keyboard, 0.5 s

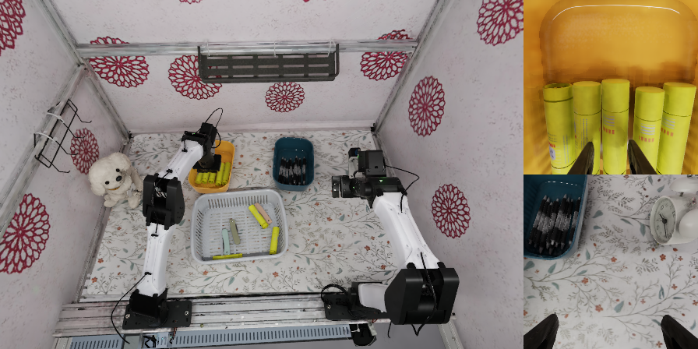R 289 756 464, -2 83 56, 100 -1 5, 91. L -200 911 627, 0 98 22, 100 2 -8, 31. Camera 951, 1 83 55, 100 -1 0

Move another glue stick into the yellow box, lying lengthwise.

L> a1 w1 x1
